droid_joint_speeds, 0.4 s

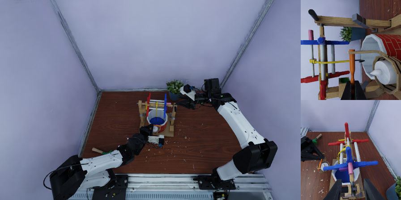R joints 11 91 90 -42 -56 -45, 355 -91 333, 24 89 -39, 97 -20 13, 38. L joints -53 68 23 31 -24 81, 268 62 193, 86 -46 -20, -21 3 -98, 8. Camera -104 50 895, 64 3 -77, 1 -100 -3

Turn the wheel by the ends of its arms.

[0.07, 0.05, -0.01, 0.14, -0.01, 0.03, 0.60, 0.00, 0.00, 0.00, 0.00, 0.00, 0.00, 1.00]
